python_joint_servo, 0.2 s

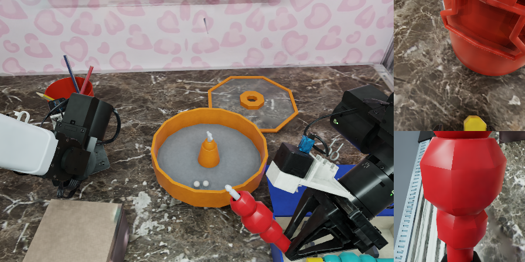R joints 19 77 51 -68 -53 -65, 139 -116 146, -31 74 -59, 91 6 -40, 15. L joints -22 106 50 1 -30 -36, 407 232 22, 64 28 -71, 40 -91 0, 32. Camera -56 19 543, 71 -4 -70, -6 -100 0
right.servo_j([0.339, 1.346, 0.883, -1.187, -0.929, -1.141])
right.gripper.move(0.015)
left.servo_j([-0.384, 1.855, 0.879, 0.010, -0.529, -0.627])
left.gripper.move(0.032)

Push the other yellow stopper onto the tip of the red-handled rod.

right.gripper.move(0.000)
left.servo_j([-0.380, 1.903, 0.912, 0.036, -0.515, -0.605])
